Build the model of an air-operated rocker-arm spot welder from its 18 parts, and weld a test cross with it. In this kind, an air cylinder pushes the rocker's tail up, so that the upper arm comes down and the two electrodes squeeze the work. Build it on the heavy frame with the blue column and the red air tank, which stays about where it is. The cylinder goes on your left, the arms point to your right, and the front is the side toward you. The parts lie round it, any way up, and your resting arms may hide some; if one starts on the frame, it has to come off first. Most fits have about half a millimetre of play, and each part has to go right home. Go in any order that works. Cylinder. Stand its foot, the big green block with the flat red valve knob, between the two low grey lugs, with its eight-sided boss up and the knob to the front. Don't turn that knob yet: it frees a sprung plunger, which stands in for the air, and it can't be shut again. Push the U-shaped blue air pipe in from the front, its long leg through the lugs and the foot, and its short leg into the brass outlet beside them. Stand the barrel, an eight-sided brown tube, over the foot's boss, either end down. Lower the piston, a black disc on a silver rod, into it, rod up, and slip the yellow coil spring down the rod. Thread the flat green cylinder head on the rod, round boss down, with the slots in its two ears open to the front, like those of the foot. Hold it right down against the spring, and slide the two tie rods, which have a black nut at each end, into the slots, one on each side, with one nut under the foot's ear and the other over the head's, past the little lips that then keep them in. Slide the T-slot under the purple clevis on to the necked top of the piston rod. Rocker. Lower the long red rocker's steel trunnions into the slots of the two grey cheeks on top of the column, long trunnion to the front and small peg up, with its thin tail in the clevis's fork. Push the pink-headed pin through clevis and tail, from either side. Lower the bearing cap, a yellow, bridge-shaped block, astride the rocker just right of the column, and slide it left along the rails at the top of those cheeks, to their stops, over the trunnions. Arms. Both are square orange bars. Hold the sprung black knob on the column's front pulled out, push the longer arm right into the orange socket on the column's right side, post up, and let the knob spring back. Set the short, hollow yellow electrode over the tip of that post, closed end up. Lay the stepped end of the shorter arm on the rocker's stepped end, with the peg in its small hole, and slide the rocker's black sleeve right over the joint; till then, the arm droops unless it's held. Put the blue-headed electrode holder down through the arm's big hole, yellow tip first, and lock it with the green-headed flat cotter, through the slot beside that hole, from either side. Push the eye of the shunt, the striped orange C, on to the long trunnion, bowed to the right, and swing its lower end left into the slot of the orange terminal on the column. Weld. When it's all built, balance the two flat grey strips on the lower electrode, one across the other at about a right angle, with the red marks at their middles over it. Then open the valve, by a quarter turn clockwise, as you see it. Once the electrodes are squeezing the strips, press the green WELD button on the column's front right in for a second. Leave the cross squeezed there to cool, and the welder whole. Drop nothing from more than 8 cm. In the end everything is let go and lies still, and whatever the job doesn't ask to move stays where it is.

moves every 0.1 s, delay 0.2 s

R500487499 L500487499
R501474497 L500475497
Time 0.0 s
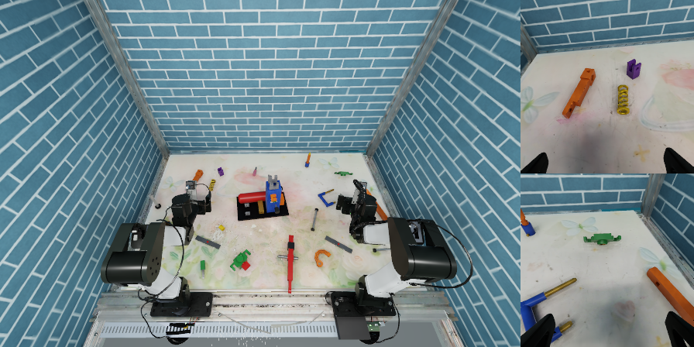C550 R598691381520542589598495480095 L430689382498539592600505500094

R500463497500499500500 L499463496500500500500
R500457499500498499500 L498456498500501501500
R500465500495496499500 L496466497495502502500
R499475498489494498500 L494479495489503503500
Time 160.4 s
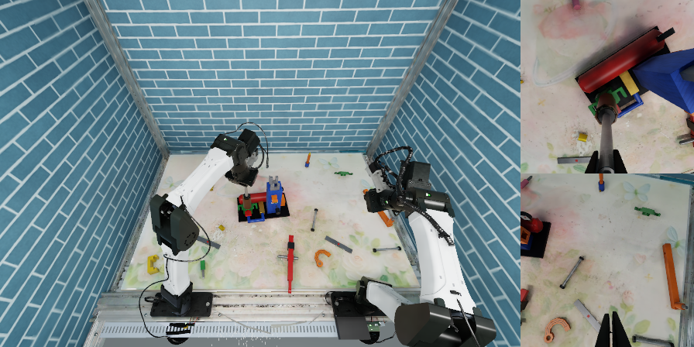C550 R588650353486579560597500523000 L484660374509597524592501462011

L500502500
hold
L500500501
L499500501
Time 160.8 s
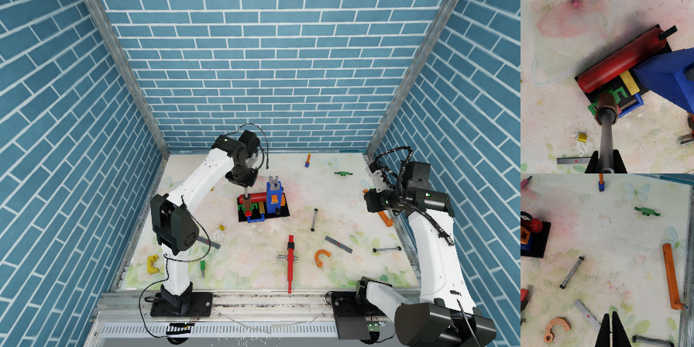C550 R588650353486579560597500523000 L484661374509597524592501462011

L499502501
L499504501
L499506501
L499506501
L500506501
L500506501
L500506501
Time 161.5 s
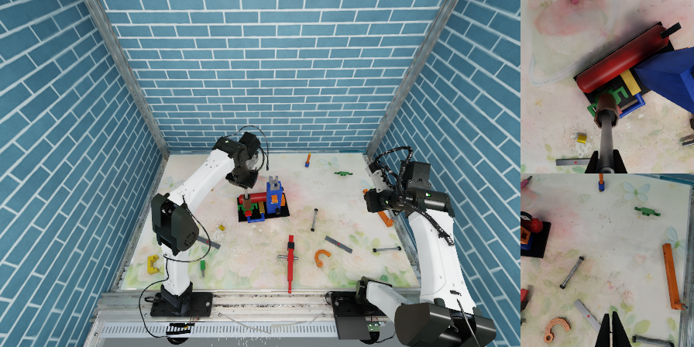C550 R588650353486579560597500523000 L484663374508597523592501462011

L500506502
L500507502
L500506501
L499506501
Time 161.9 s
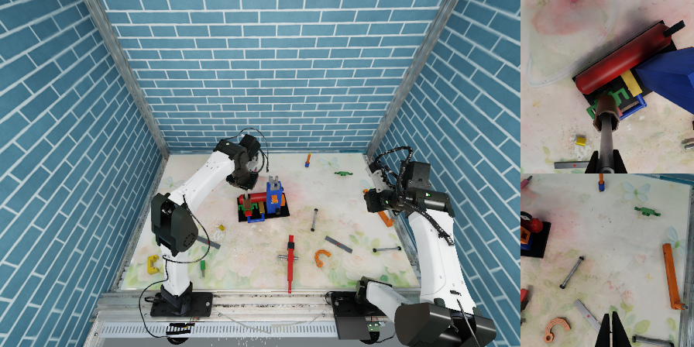C550 R588650353486579560597500523000 L484666374508597523592501462011

L500506502
L500505501
L500506501
L500507501
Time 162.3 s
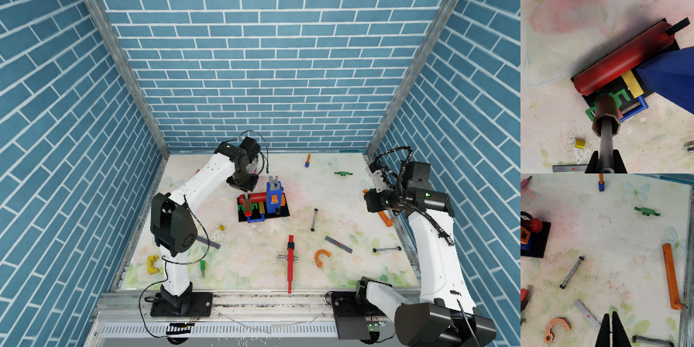C550 R588650353486579560597500523000 L484669374508597523592501462011

L499506501
L500506502
L500507502
L499506502
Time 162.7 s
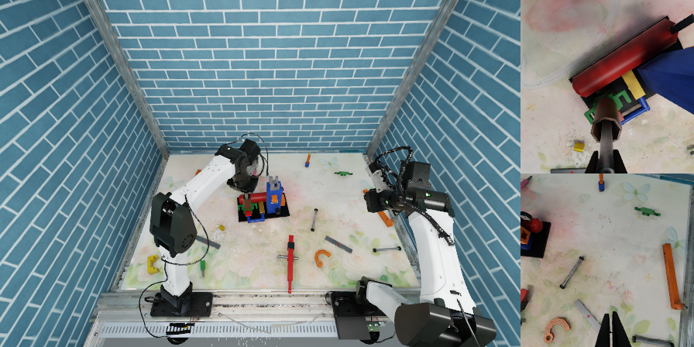C550 R588650353486579560597500523000 L484671374508597523592501462011

L499507501
L499507502
L499506502
L499505502
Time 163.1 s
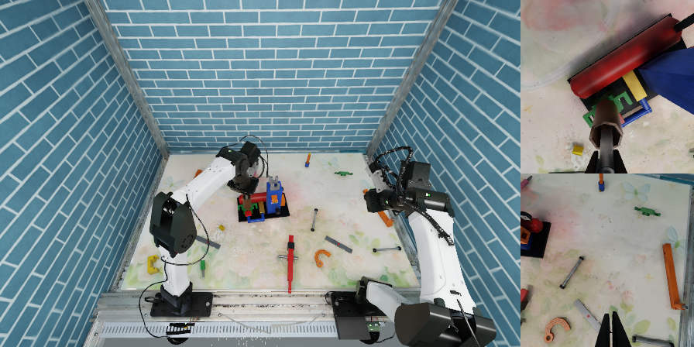C550 R588650353486579560597500523000 L484673374508597523592501462011

L499505502
L499505501
L500505501
L499504501
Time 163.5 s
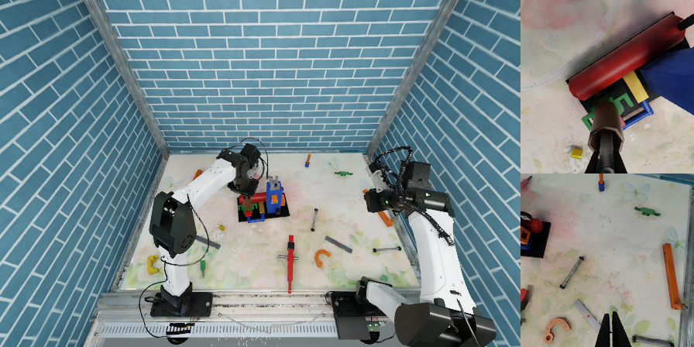C550 R588650353486579560597500523000 L484676374508597523592501462011

L500505502
L500507502
L500509502
L500511502
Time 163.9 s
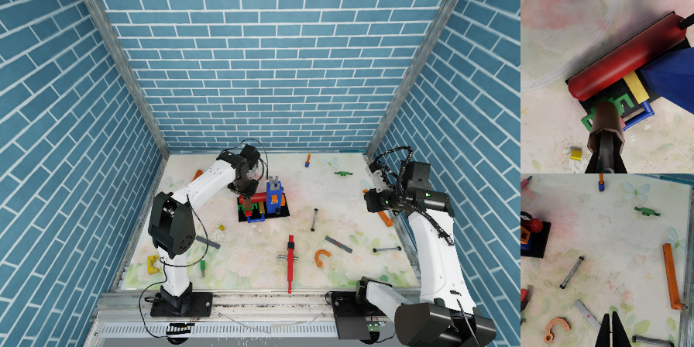C550 R588650353486579560597500523000 L484676374509597524592501462011

L500513502
L500515503
L500517503
L500500500500500500490
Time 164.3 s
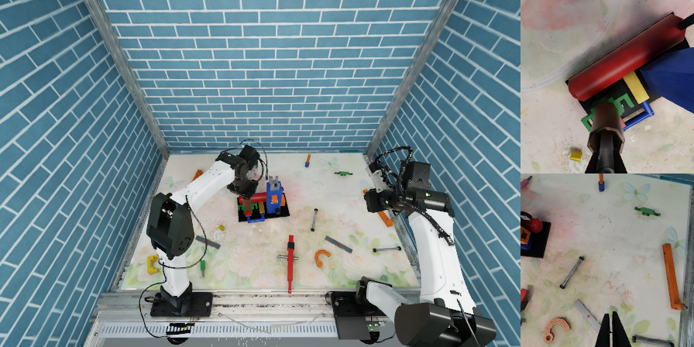C550 R588650353486579560597500523000 L483676374509596525592501462011

hold
hold
hold
L500501500500500500532
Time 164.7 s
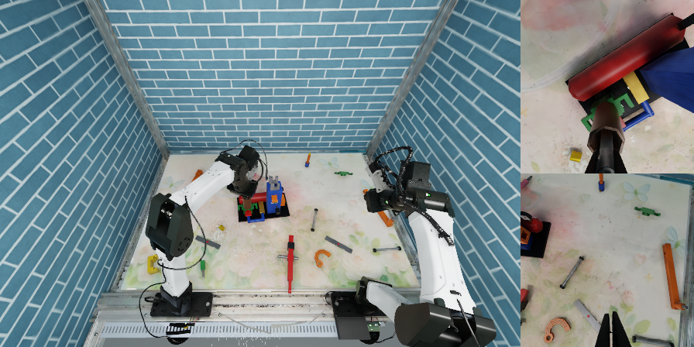C550 R588650353486579560597500523000 L483676374510596525592501462011

L500501500500500500532
L500501500500500500524
hold
hold
hold
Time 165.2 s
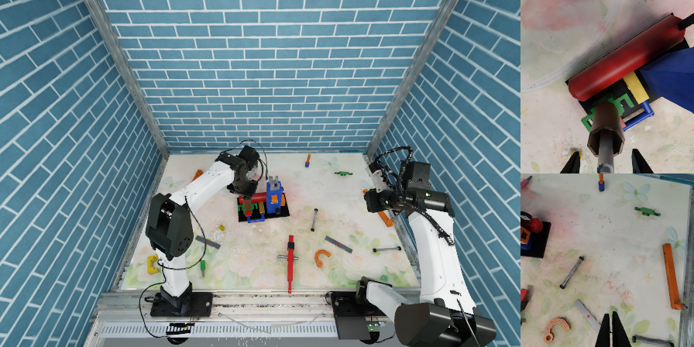C550 R588650353486579560597500523000 L483676374510596525592501462042

L500498500
L499496499
L499493498
L499491498
L498482496
L498473495
L498468494
L497467491
L496477491
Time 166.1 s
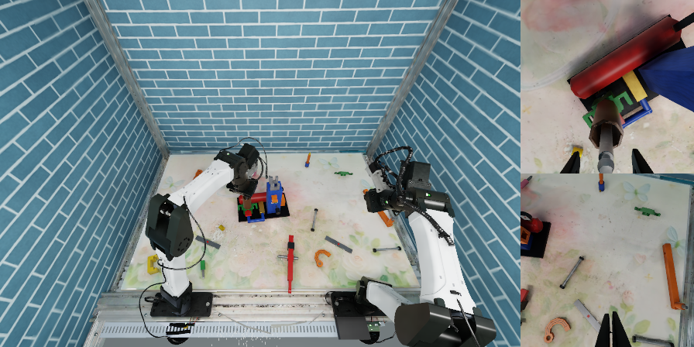C550 R588650353486579560597500523000 L483672373510596525592501462042

L496486492
L497494494
L498495496
L499495498
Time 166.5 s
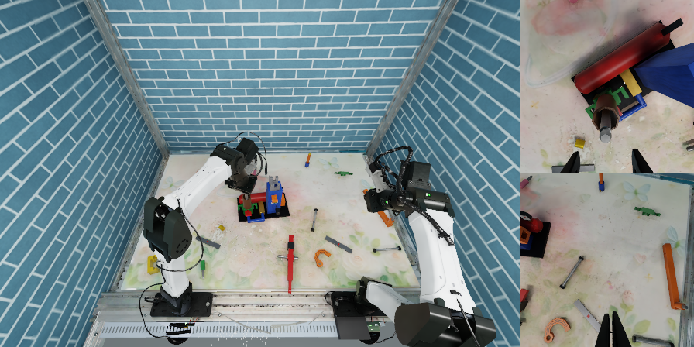C550 R588650353486579560597500523000 L483666372510596526592501462042

L500495499
L500496499
L500498499
hold
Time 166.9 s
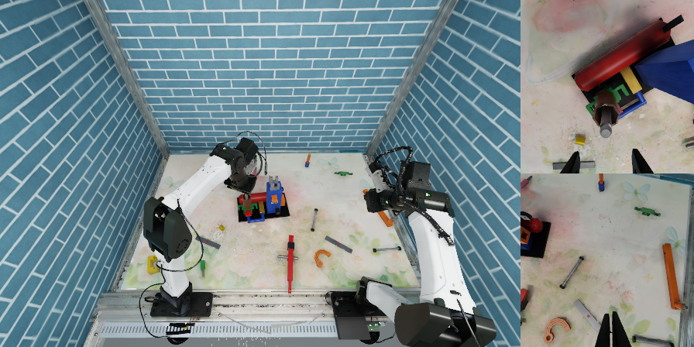C550 R588650353486579560597500523000 L482666372510596525592501462042

hold
hold
hold
L493494498496503498505
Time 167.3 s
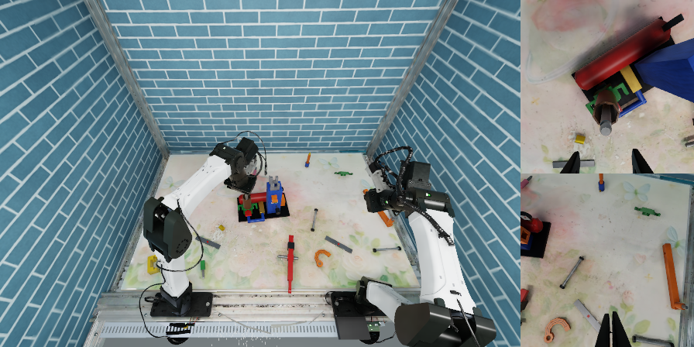C550 R588650353486579560597500523000 L482665371510596525592501462042

L486490495492506495505
L474480510496505491500
L462476526501502489500
L467489533505499492500
L478503533507499496500
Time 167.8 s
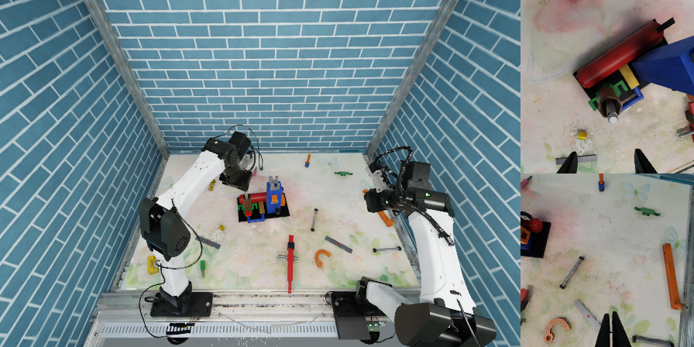C550 R588650353486579560597500523000 L478660373516596523592494461046

L488517533507499499500
L491523536508498500500
L485530539507496501500
L478536542507494501500
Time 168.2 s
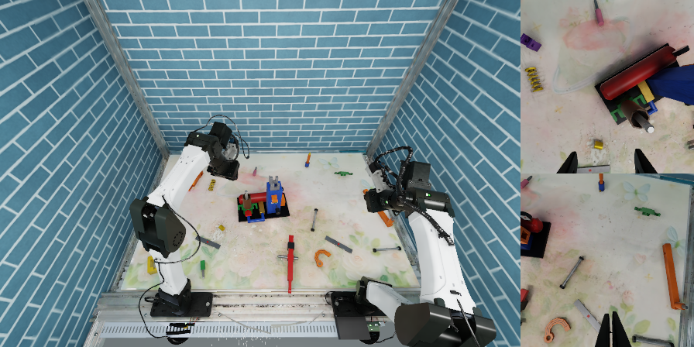C550 R588650353486579560597500523000 L469657383520593532593492465046

L477539541506495502500
L475542540506495502500
L474542540507495502500
L474540538507495502500
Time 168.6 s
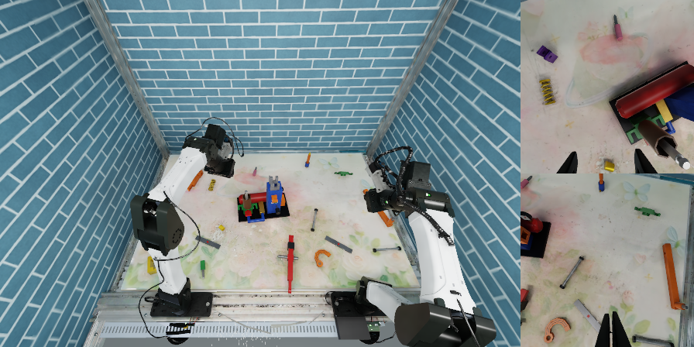C550 R588650353486579560597500523000 L463663391518591538595494470046

L471540537507495502500
L469540535507495503500
L469540532507495503500
L467541529507494503500
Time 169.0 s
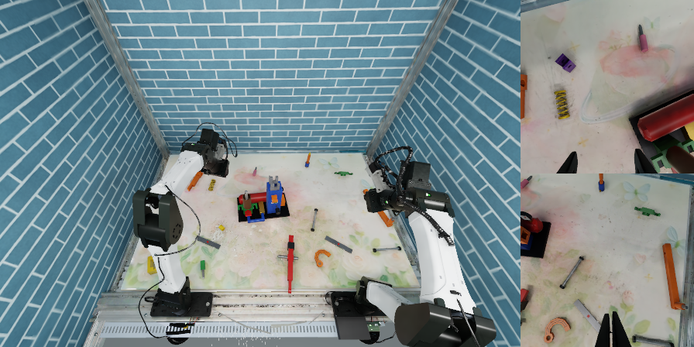C550 R588650353486579560597500523000 L455673400514588545597496477046

L466541527507494503500
L467539525507495503500
L474532521505496503500
L481531515503497502500
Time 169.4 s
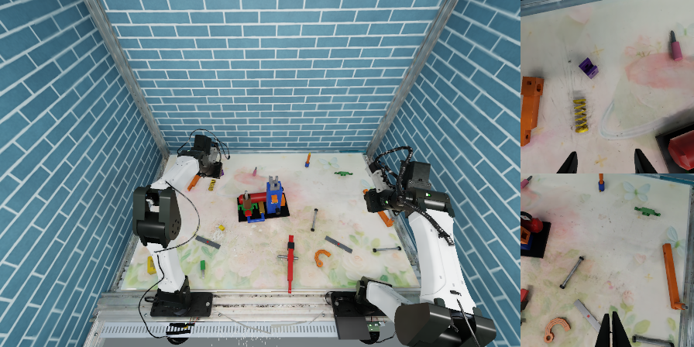C550 R588650353486579560597500523000 L446680405510586550598498483046

L486531510500498502500
L487534505
L486535503497498501500
L487534502497498501500
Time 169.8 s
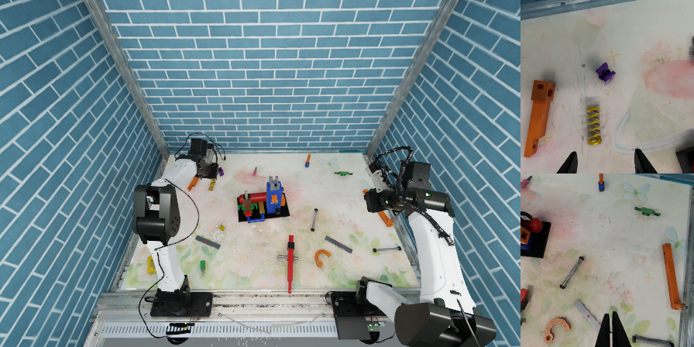C550 R588650353486579560597500523000 L442685409508584553599500486046

L488530502497499501500
L490529502497499501500
L490529501497499501500
L490530500497499501500
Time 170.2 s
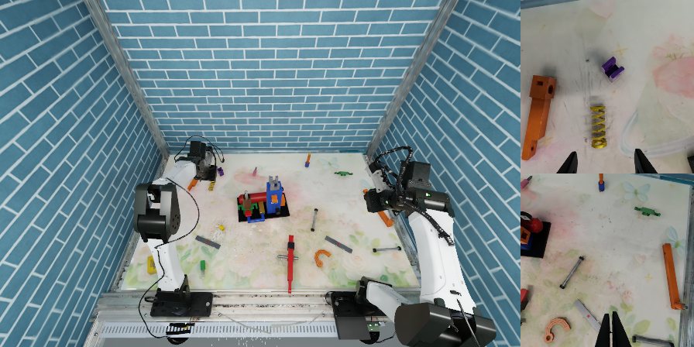C550 R588650353486579560597500523000 L440689409507585552599499488046

L490529500497499501500
L492526500497499501500
L493523501
L494522500
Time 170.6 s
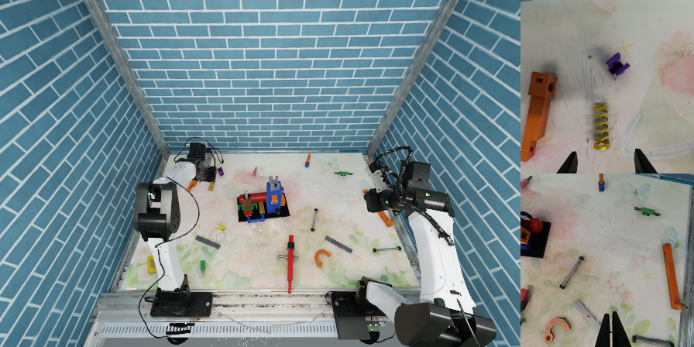C550 R588650353486579560597500523000 L438691409506586551599499488046

L494521501
L494522500
L494519500
L496512499
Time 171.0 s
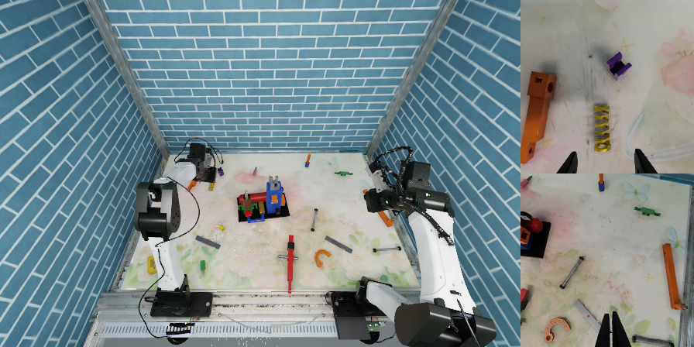C550 R588650353486579560597500523000 L438693409506586551599499489046

L498502501
L499498502
L500498501
hold
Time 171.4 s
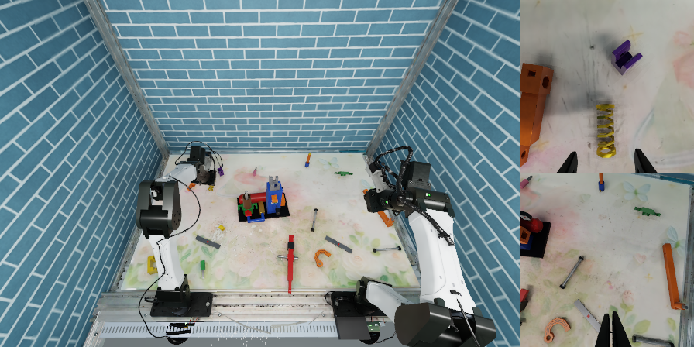C550 R588650353486579560597500523000 L437697409506587549599500489046

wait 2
L501506504
L501513508
L501520512
L502523514
L502513514
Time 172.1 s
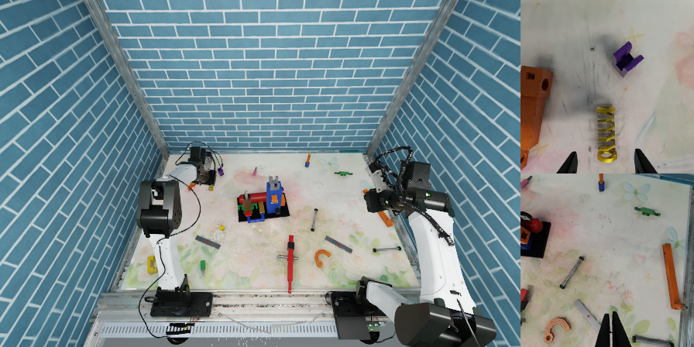C550 R588650353486579560597500523000 L437701409505587548599500489046

L502505516504500500500
L503500518505500500500
L503501517504500500500
L503502514
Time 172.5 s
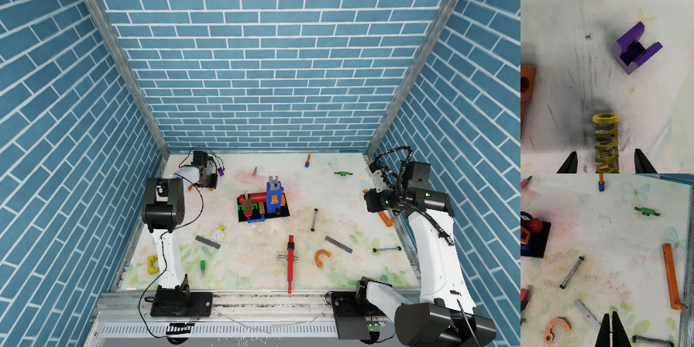C550 R588650353486579560597500523000 L437706411505588547599500489046

L503502511
L503502511
L503502512
L503501510
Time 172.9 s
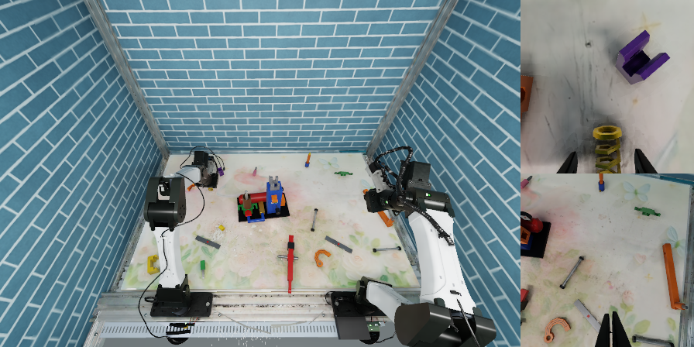C550 R588650353486579560597500523000 L437709413505588548599500489046

L504501510
L504501510
L503500510
L503499508
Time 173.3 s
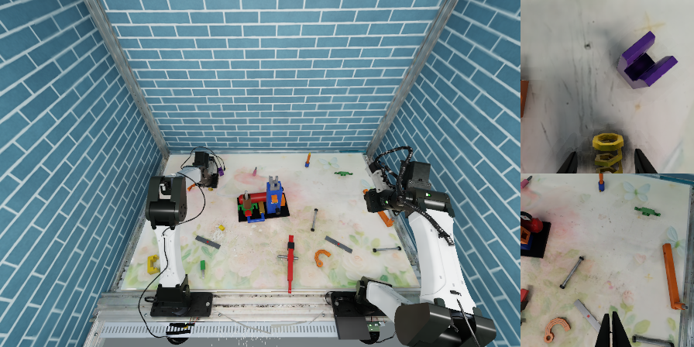C550 R588650353486579560597500523000 L437710414505588548599500489046

L503497507
L503496507
L503496507
L503496507
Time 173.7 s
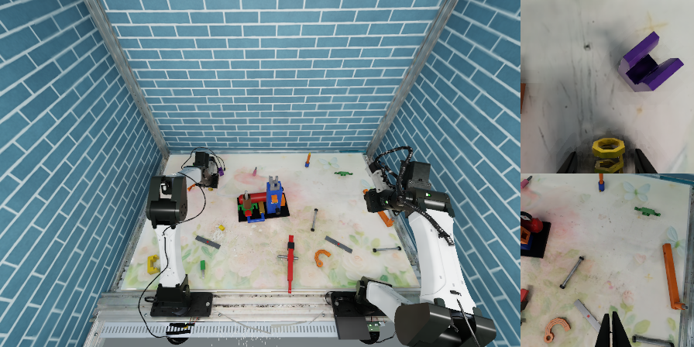C550 R588650353486579560597500523000 L437711415505588548599500489046

L502497506
L501499503
hold
hold
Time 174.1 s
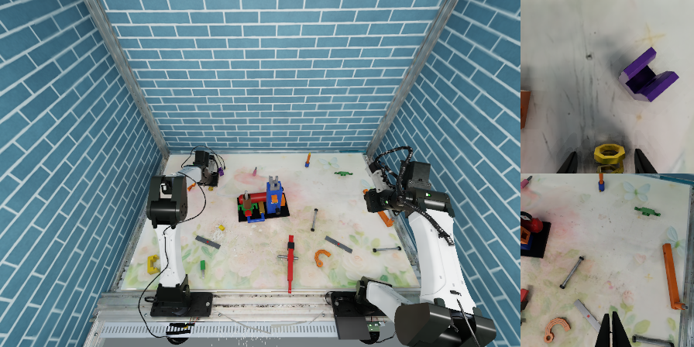C550 R588650353486579560597500523000 L437710416505587549599500489046

L501500500500500500494
L501500500500500500494
L501500500500500500488
L501500500500500500488
L501500500500500500488
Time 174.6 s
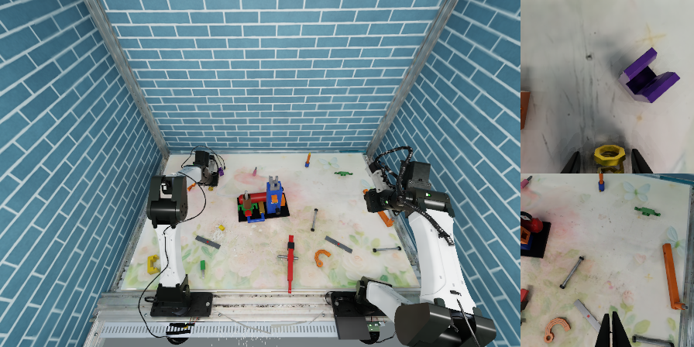C550 R588650353486579560597500523000 L437710416505587549599500489037

L501500500500500500488
L501500500500500500488
L501500500500500500488
L501500500500500500488
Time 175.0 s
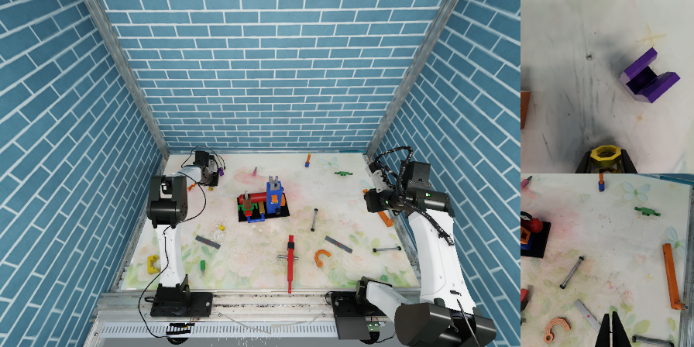C550 R588650353486579560597500523000 L437710416505587549599500489023

L500500500500500500494
L500500500500500500494
L500500500500500500494
L500500500500500500504
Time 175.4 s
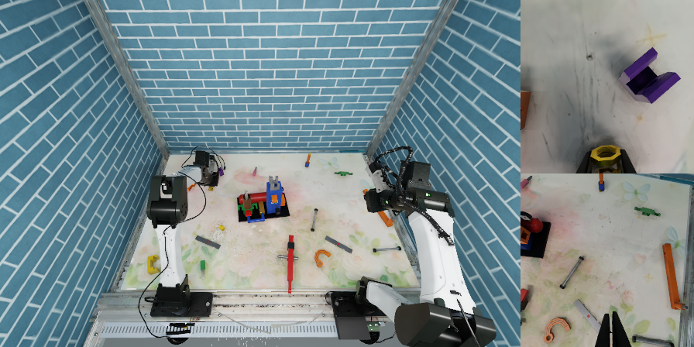C550 R588650353486579560597500523000 L437710416505587549599501489022

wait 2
R496495514506495498540 L500498497499500499500
R492490527513490496540 L500496494497500499500
R489489533516488495529 L502490493496500498500
R486491533516487496500 L504485492496499496500
R484493530515488496500 L511477489496499492500
